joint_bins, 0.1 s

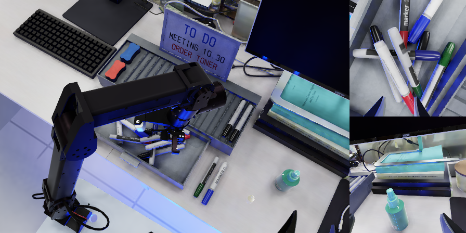R joints 12 1 1 -2 1 10, 241 -256 164, 98 19 -8, 18 -97 -17, 88. L joints -34 113 100 -88 -11 -153, 298 145 110, -11 26 -96, 89 45 2, 29. Camera 25 -26 867, 38 21 -90, 48 -88 0

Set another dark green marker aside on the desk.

128 128 128 128 128 128 255 131 128 128 127 130 122 86
